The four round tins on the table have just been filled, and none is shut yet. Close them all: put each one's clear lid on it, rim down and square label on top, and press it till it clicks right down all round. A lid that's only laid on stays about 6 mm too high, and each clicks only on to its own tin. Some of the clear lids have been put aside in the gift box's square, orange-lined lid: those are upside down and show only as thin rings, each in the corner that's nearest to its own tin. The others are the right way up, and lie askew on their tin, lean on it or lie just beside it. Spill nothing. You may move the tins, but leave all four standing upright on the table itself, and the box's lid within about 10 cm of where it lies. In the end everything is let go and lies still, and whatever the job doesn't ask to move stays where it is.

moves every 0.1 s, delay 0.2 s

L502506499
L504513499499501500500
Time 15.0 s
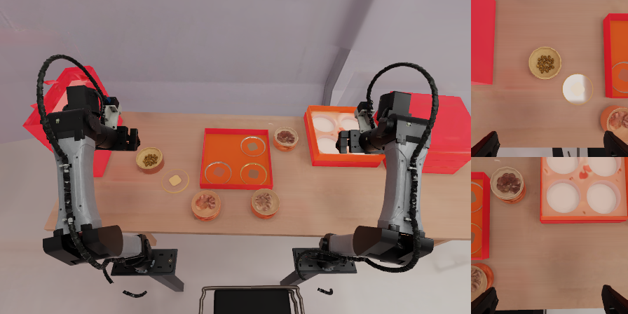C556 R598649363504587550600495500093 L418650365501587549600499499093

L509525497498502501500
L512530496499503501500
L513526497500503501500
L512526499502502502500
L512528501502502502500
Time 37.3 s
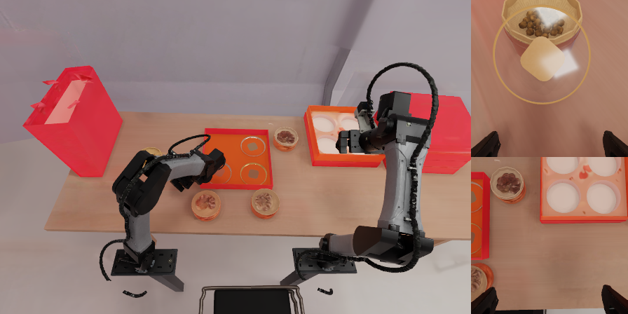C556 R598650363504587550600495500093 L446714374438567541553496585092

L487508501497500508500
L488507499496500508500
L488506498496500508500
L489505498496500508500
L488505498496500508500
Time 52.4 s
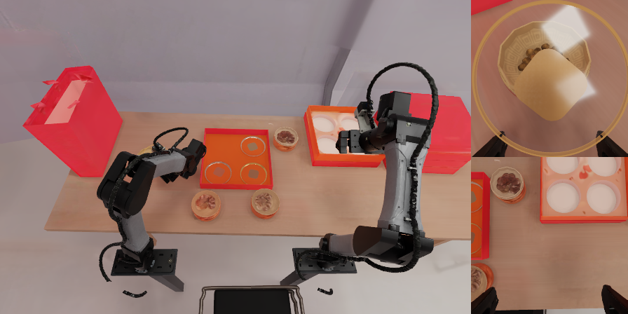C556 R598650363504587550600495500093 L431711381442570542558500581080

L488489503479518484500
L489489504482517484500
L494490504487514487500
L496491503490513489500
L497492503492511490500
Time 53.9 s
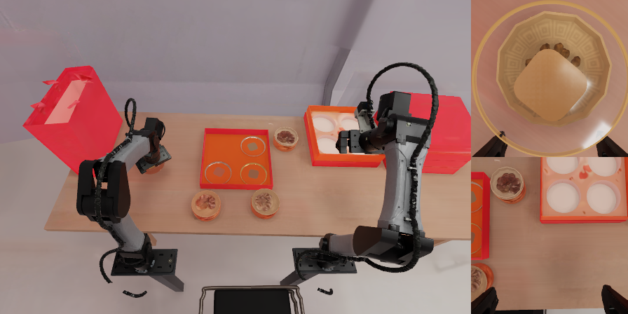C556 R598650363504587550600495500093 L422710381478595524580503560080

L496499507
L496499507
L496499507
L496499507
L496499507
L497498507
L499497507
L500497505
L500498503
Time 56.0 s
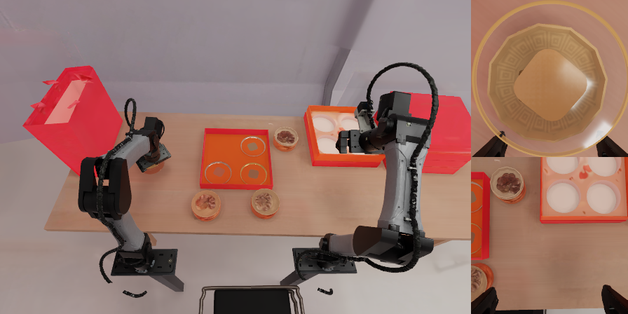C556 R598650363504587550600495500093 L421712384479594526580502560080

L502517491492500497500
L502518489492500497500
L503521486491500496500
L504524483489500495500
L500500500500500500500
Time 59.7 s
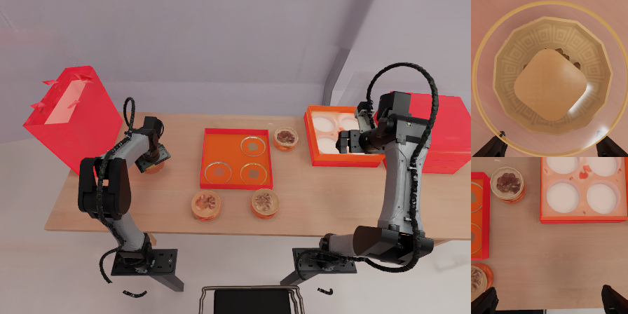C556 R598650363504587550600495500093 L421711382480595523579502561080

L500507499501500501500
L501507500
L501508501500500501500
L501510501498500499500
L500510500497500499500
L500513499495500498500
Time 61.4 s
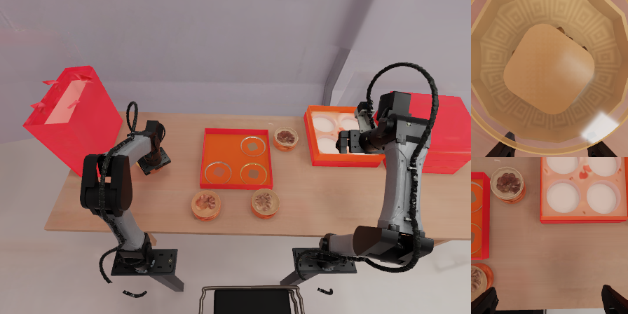C556 R598650363504587550600495500093 L423717380484597518580502560063

L498500501500500500514
L498500501
L498500501500500500494
L498500501500500500488
L498500501500500500492
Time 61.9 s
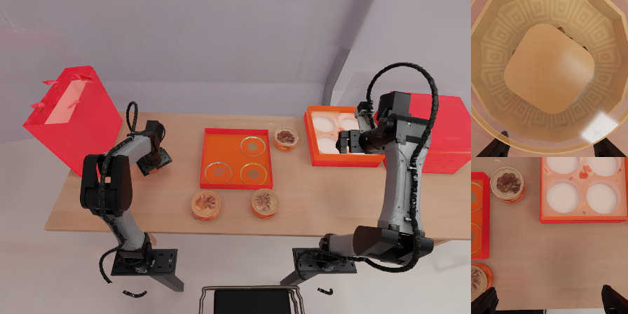C556 R598650363504587550600495500093 L423717380484597518580502561072

hold
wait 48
L502495497
L504489494
L505474493
L505460493
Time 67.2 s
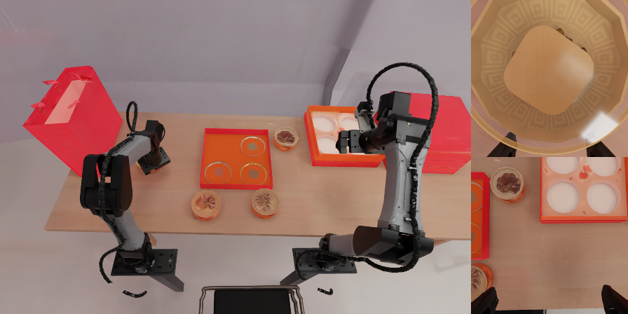C556 R598650363504587550600495500093 L423716381484597518580502560062

L499460500502499500494
L495469504502499500494
L490485506499499500488
L487495508498500501488
L489500506497500501488
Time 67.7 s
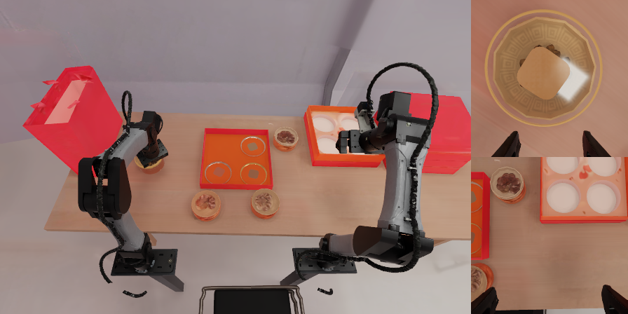C556 R598650363504587550600495500093 L423705383484597521579500561052

L491503505497501501488
L493502505497502500488
L492501507498502500488
L494501506499501500488
L496503503498501500488
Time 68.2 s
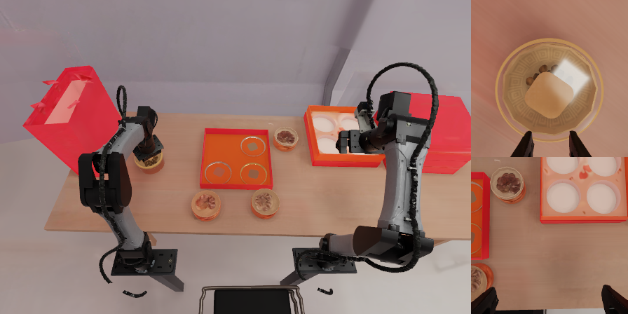C556 R598650363504587550600495500093 L418705388484597520579501561029

L497504502499501500488
L497505503499501500489
L496506504499501500491
L496506505500501500493
L498504505500501500495
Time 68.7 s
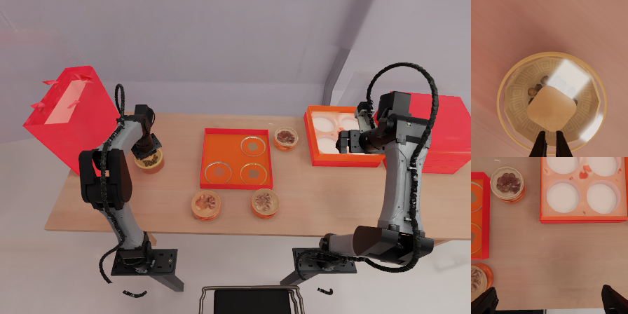C556 R598650363504587550600495500093 L416707389484597518579502561006

L499501504
L500499503
L500499502
hold
hold
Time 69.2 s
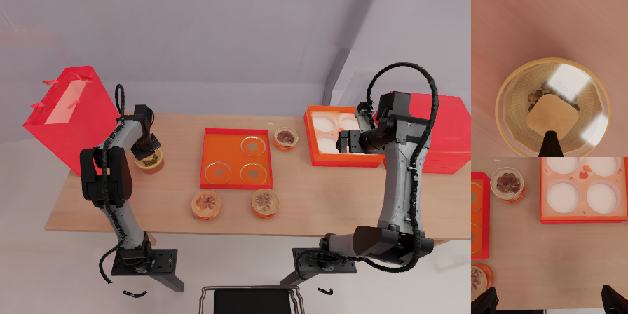C556 R598650363504587550600495500093 L415708390484597518579502561000

L499501503
L497503505
L497503506
L497504506
L497504506
L498504506
L498505504
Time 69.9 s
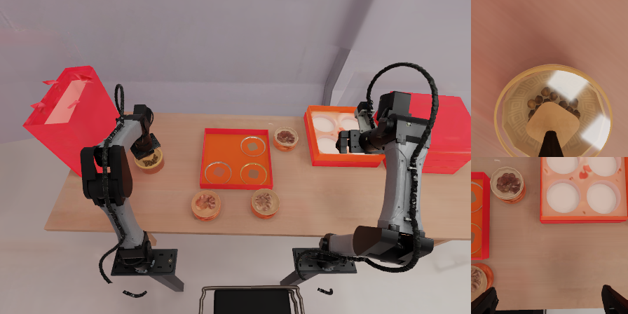C556 R598650363504587550600495500093 L414709391484597517579502561000

L499507502
L500506501
L500508499
L501511495
L501512494
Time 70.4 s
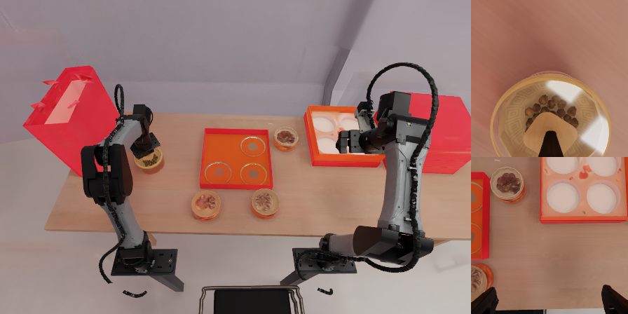C556 R598650363504587550600495500093 L414710393484597519579501561000

L502514492
L502515491
L502515490
L502515489
L500500500500500500500
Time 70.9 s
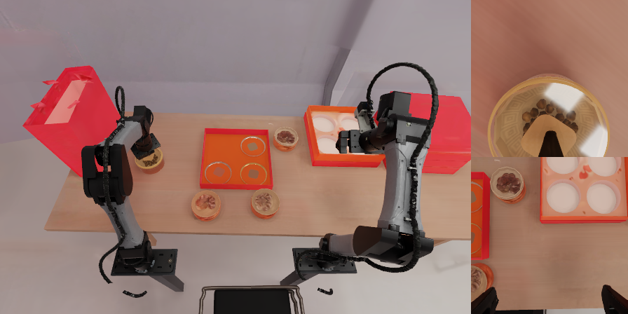C556 R598650363504587550600495500093 L414712394484597520579501561000

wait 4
L503494494
L507487490
L509485487498500500500
L509483486
L509482487
L509482489501500500500
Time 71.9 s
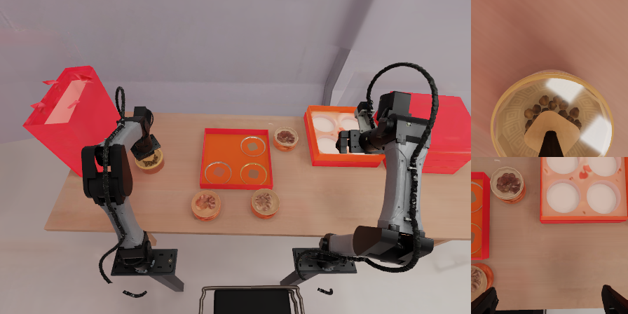C556 R598650363504587550600495500093 L414712392484597518580502561000

L508483490
L508485489
L508486490
L507488491
L505490492
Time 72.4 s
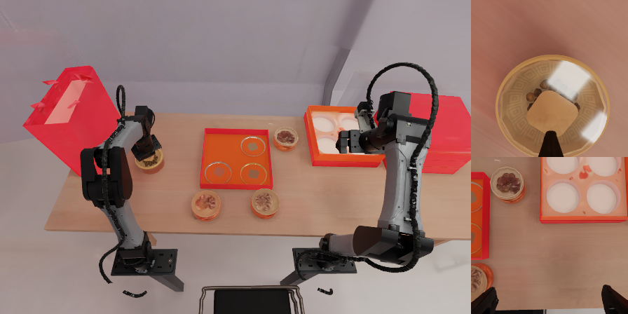C556 R598650363504587550600495500093 L416709389484597517580502560000

L504492493
L503493493
L503493493
L503493494
L503493494
L503493494
L503493494
L503493494
L503494494
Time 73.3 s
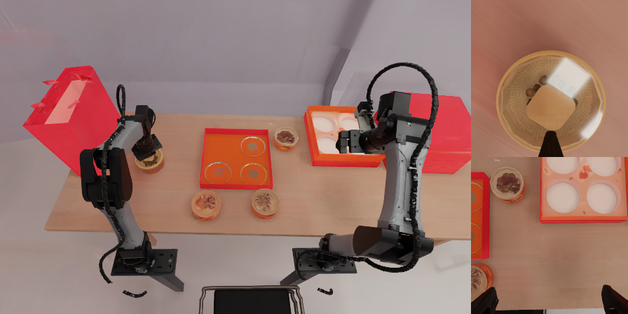C556 R598650363504587550600495500093 L417707389484597518580502560000

L502497495
L500501496
L499502498
L499502499
hold
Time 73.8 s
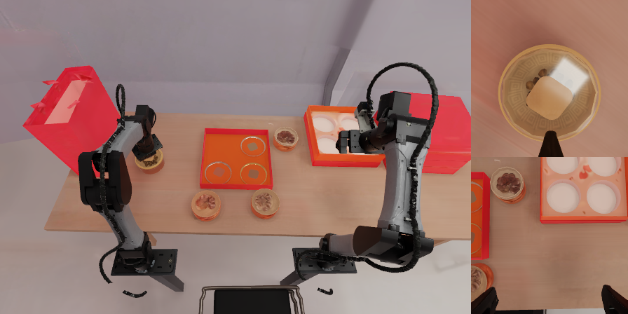C556 R598650363504587550600495500093 L418706388485597519580501560000

hold
hold
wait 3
L498502502
L497504504
L496505505
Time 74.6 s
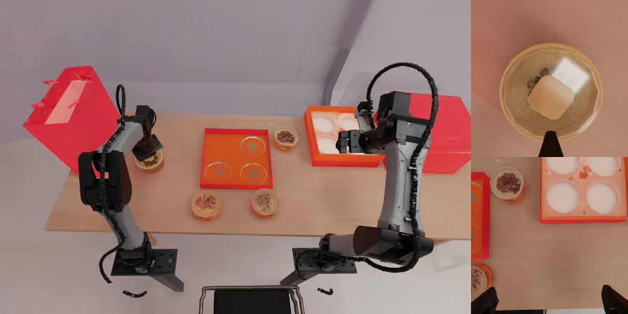C556 R598650363504587550600495500093 L418706387484597518579502561000

L495507507
L494509509
L495509510
L494511511
L493511512
L493509512
L492508513
L492507514
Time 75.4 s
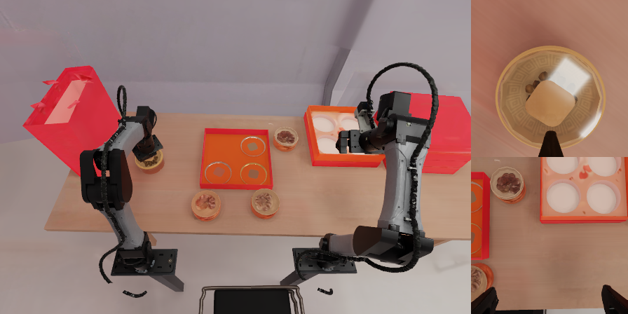C556 R598650363504587550600495500093 L417708388484597518579502561000

L492507515
L492507516
L493507516
L493506515
L494508513
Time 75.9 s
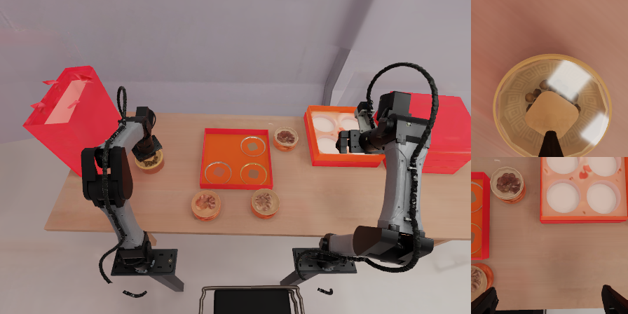C556 R598650363504587550600495500093 L416710390484597517579503561000

L495509511
L495509510
L496511507
L497514504
L497516502
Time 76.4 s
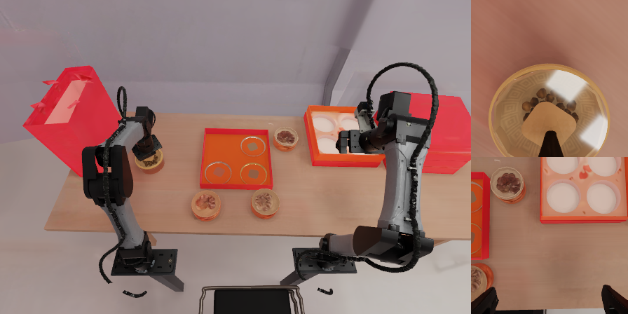C556 R598650363504587550600495500093 L415711392483597519579502561000

L497517501
L497518500
L498519499
L498521498497501499500
L499524496497501499500
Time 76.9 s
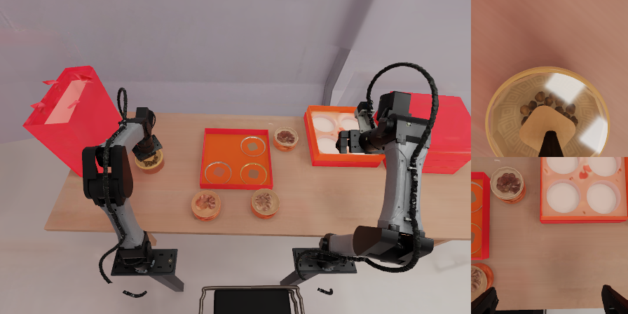C556 R598650363504587550600495500093 L415712392483596521579501561000

L499525496496501499500
L499528495496501499500
L499530494495501499500
L500531493495501499500
L500534492494501499500
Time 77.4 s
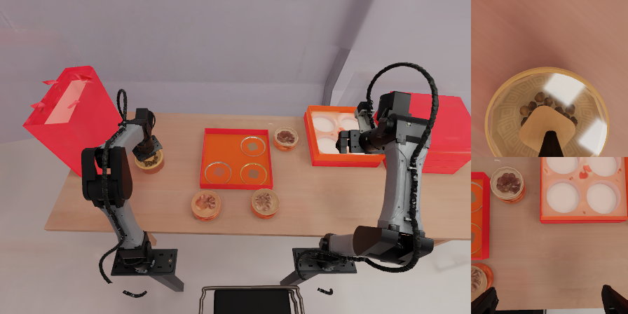C556 R598650363504587550600495500093 L415712392483596523579499561000

L500537491493501499500
L500500500500500500500
hold
hold
L499502500
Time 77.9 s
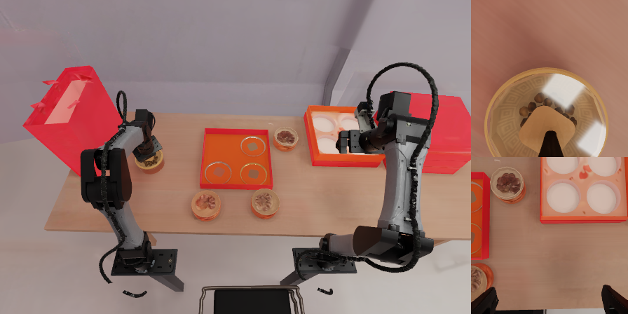C556 R598650363504587550600495500093 L415712392483595525579498561000

L502495495
L506488490496500500500
L508486488496500499500
L508485489496500499500
L506484494
L505485497500500499500
L506486497500500499500
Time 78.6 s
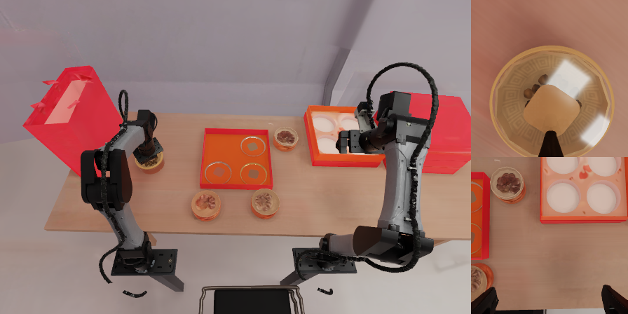C556 R598650363504587550600495500093 L417711388483597519580502560000

L506486498500500499500
L505486499
L504488502
L502489504
L502490505
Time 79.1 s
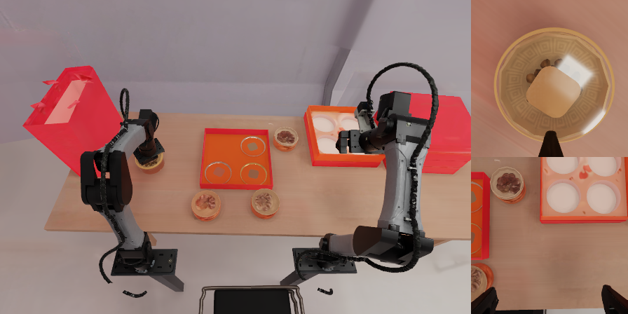C556 R598650363504587550600495500093 L419709384484597515580504560000

L501490506503499499500
L501490506503499499500
L501490507503499499500
L501491507503500499500
L501491507503500499500
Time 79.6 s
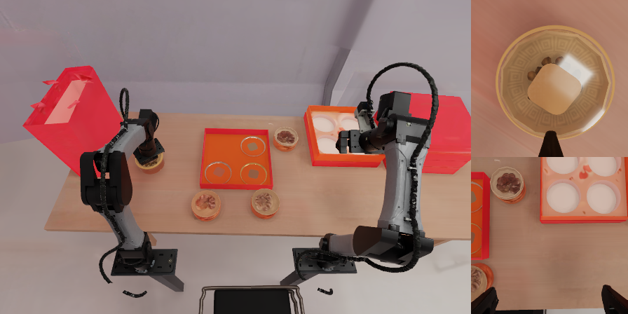C556 R598650363504587550600495500093 L419708384484597515580504560000

L501492507503500499500
L501492506503500499500
L501492507503500499500
L501492506503500499500
L501492506503500499500
L501492506503500499500
L501492506503500499500
L501492506503500499500
L501492506
L501494504
L501496502
L501498501
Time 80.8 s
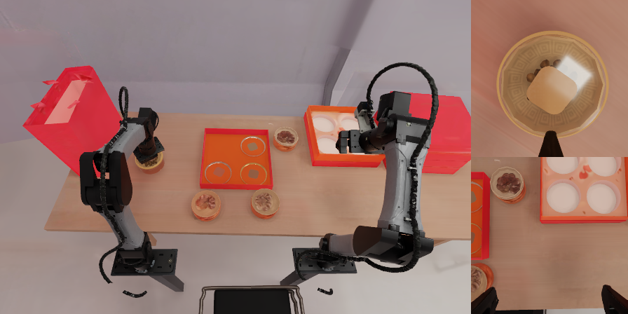C556 R598650363504587550600495500093 L419707385484597517580503560000

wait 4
L509487499500501499526
L518476498500502499526
L532479496500504499516
L541490493499506499500
L543503489497506499500
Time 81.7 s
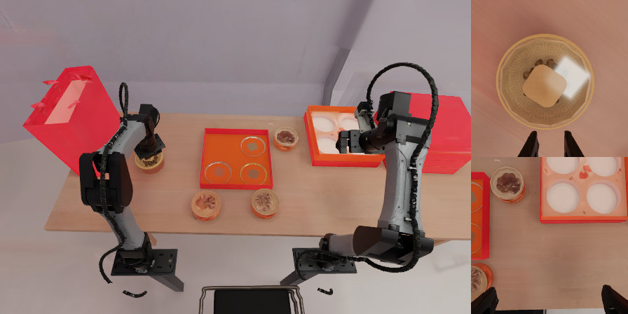C556 R598650363504587550600495500093 L424700387484597520581501558025

L542508490496505500500
L541509492497504500500
L541510494497504500500
L541512495497503500500
L541515495496503501500
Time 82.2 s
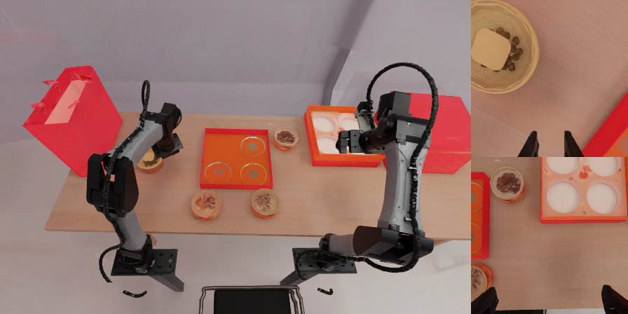C556 R598650363504587550600495500093 L441699385488597521587500550025

L541517495496503502500
L541517495496504502500
L540516495496504502500
L539515495496504502500
L539516495496504503500
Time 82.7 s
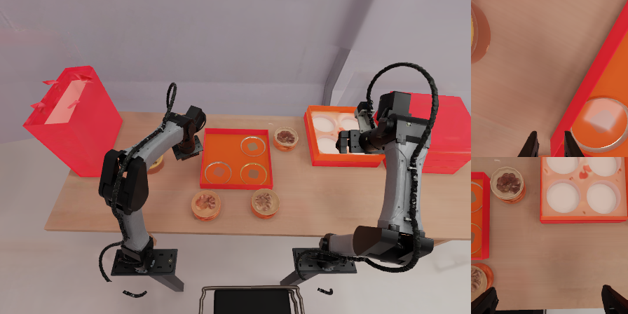C556 R598650363504587550600495500093 L462700385492597522591498541025

L539517494496504503500
L539517494496504503500
L539518494496504503500
L539517494496504503500
L538518494496504504500
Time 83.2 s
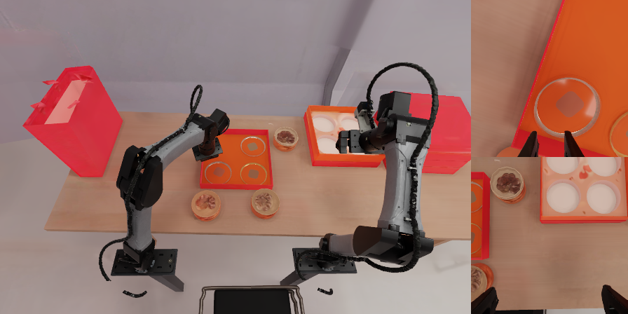C556 R598650363504587550600495500093 L481702384495597522594497533025

L535520493496504504500
L530522493496504504500
L523523493496503504500
L517522495496502504500
L509525496496501504500
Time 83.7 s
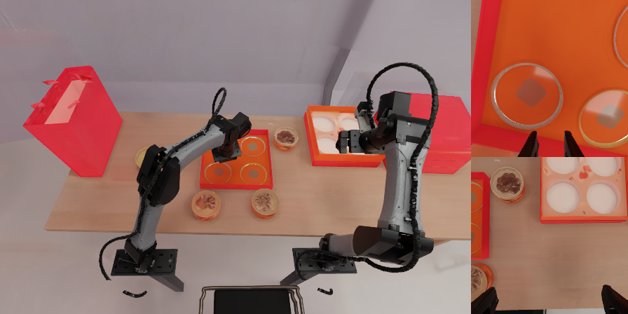C556 R598650363504587550600495500093 L496703384497598522596497526025

L504527497496500504500
L500528497496500504500
L500529497496500504500
L500530497497500504500
L500532496497500504500
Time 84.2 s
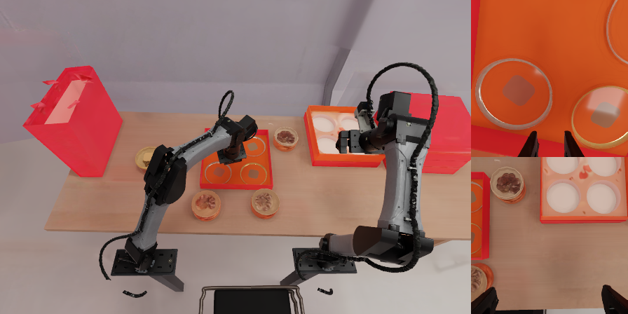C556 R598650363504587550600495500093 L500706383497598521597498525025

L499533496496500504500
L499531496496500504500
L498527497497500504500
L497525496497500504500
L497524496497500504500
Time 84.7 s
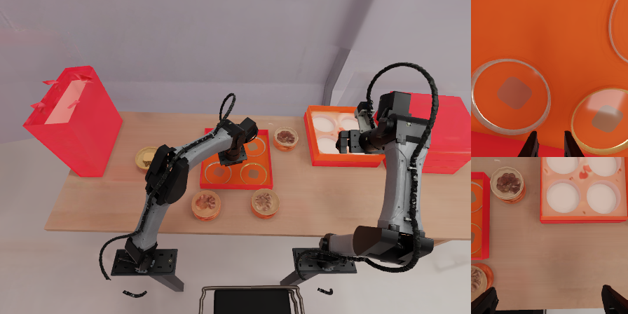C556 R598650363504587550600495500093 L500709383497598521597498525025

L497523496497500504500
L497522496497500504500
L497522496496500504500
L497522496496500504500
L497521496496500504500
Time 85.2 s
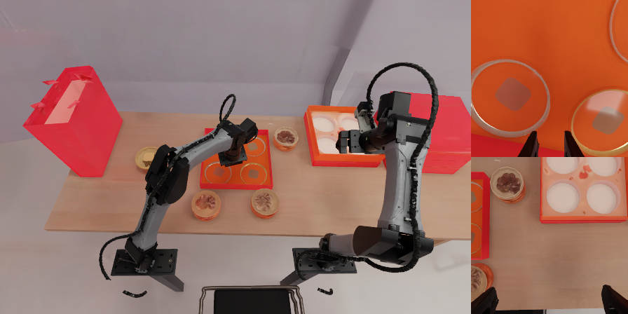C556 R598650363504587550600495500093 L501709384497598521597497525025

L497521496496500504500
L497522496496500504500
L497521496496500504500
L497522496496500504500
L497522496496500504500
L497522496496500504500
L497522496496500504500
L497522496496500504500
L497519496497500504500
L498512496498500503500
L499504498
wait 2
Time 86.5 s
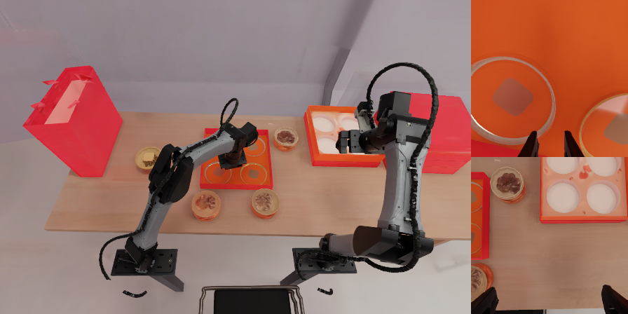C556 R598650363504587550600495500093 L500715382494598517597502525025

hold
L500506503
L500512505
L499512505
L498514506
L497513506
L498511506
L498511504
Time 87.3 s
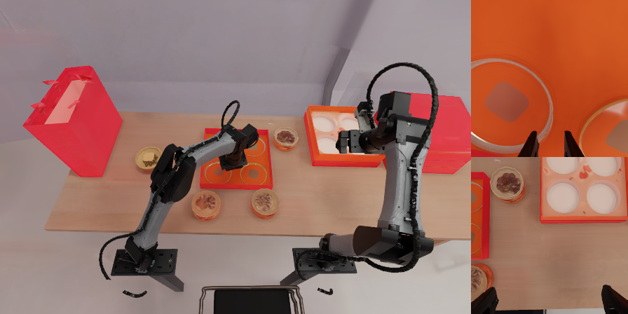C556 R598650363504587550600495500093 L500718383494598517597502525025

L497511504
L497510503
L497510503
L496511503
L496509503
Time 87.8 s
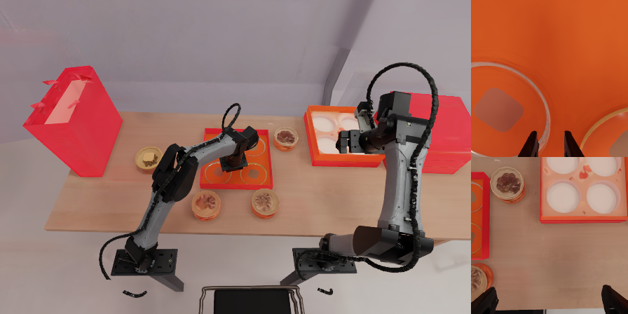C556 R598650363504587550600495500093 L501721384494598518597501525025

L496507503
L497505503
L496503503
L496503502
L495503502
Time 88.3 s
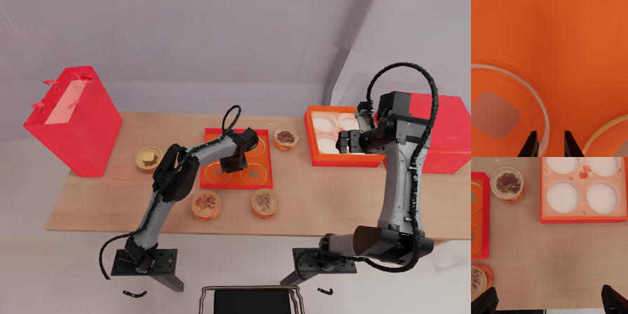C556 R598650363504587550600495500093 L501723384494598518597501525025

L495503502
L495503502
L495503502
L495503502
L495503502
L496503502
L497502502
L498501502
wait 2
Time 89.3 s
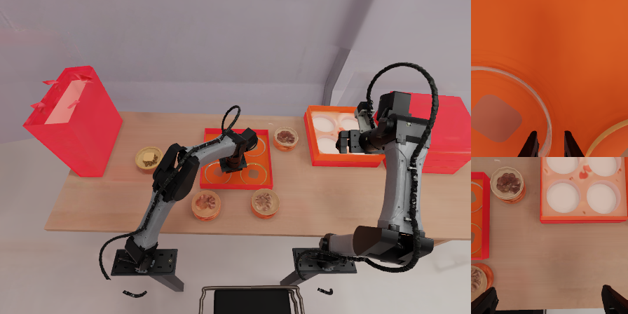C556 R598650363504587550600495500093 L500724384494598517597502525025

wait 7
L500499500500500500494
L500499500500500499494
L500499500500500499488
L500499500500500499489
L500499499500500500491
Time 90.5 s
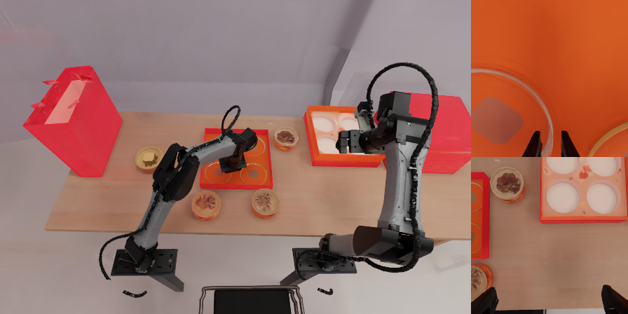C556 R598650363504587550600495500093 L500724384494598518597502525017

L500499499500500500494
L500499499500500500495
hold
hold
hold
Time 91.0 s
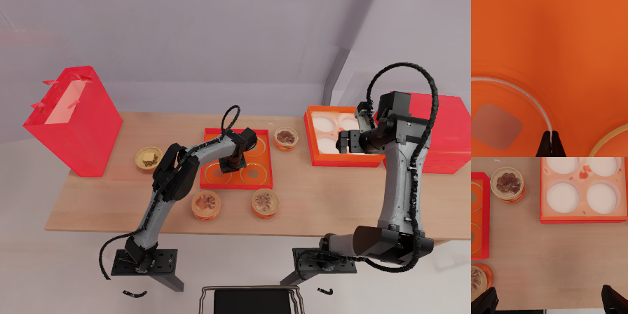C556 R598650363504587550600495500093 L500724385494598518597502525003

L500499499500500500504
L501492500
L502484500
L504470502
L506456504
L506452504
R496501500500500502500 L503452500499500497500
R493502501500500505500 L499455496497500495500
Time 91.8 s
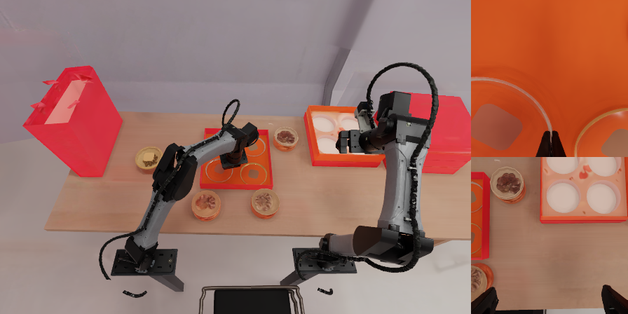C556 R598650363504587550600495500093 L502714387496598520597499525003

R492502501500500505500 L497466494497500495500
R481506502500499511500 L498466495497500488500
R472509502500499517500 L500462495498500481500
R462512503499498523500 L503455495499500474500
R457511504501499527500 L507451498501501469500
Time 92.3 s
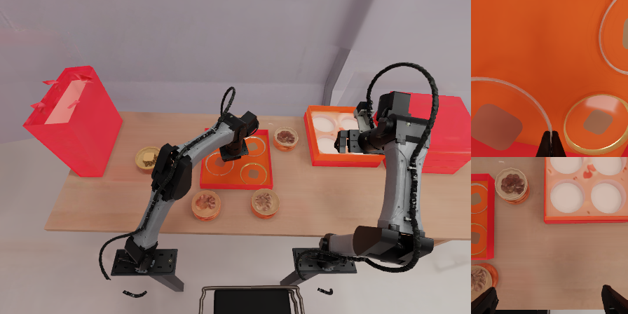C556 R595651363498587549600502500093 L501706386500599516596495526003

R453508504502499528500 L512453500502501467500
R452507504502499529500 L515456500502502466500
R452504505503499530500 L516458501502503465500
R452504506503499530500 L516457501502503465500
R452503507503499530500 L517453501503503464500
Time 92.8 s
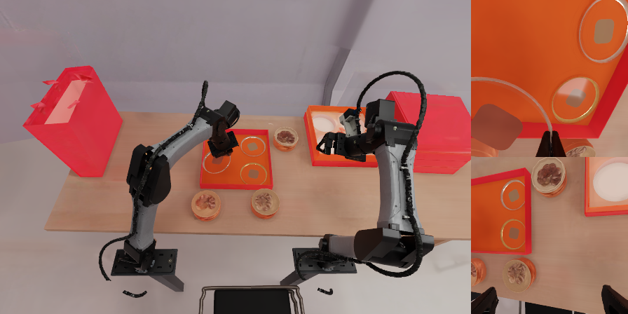C556 R580658363471584546595532500093 L499695385530594516589467530003

R452502507503499530500 L517450501504503464500
R453500508504499530500 L518448501504503463500
R454499508504499531500 L517447501504502463500
R454498508504499531500 L516446501504502463500
R454496509504499531500 L515444500504502463500
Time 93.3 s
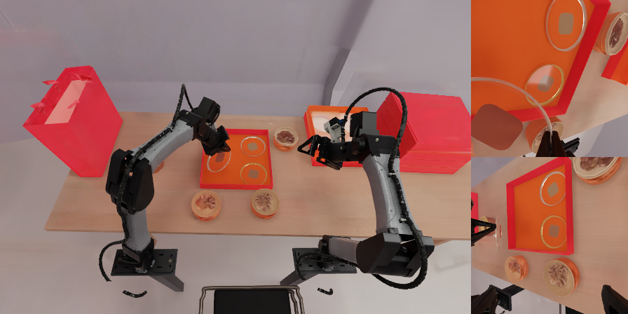C556 R564665363445571544578562498093 L500687386560578517572438531003

R455495509504499531500 L514442500505503462500
R455493510505499530500 L513440500505503462500
R456492510506499530500 L512439499506503462500
R457489510506499531500 L512437499506503463500
R458487511507499531500 L510435498507504463500
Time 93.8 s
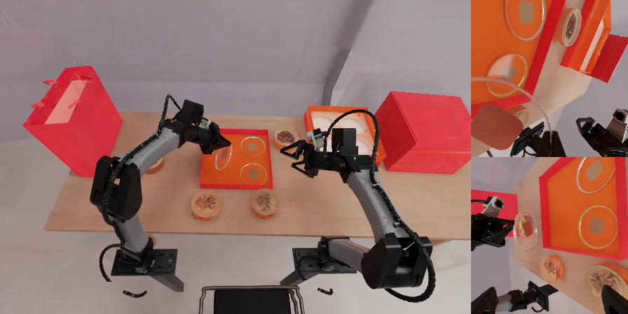C556 R547672363424550542553585495093 L501679386583553520545417534003

R459484511507500531500 L509433498508504463500
R459482511508500531500 L508437497508504466500
R459483512508500530500 L508442495509505470500
R463480512508502525500 L508452494510505477500
R469474511510503520500 L508462493510505484500
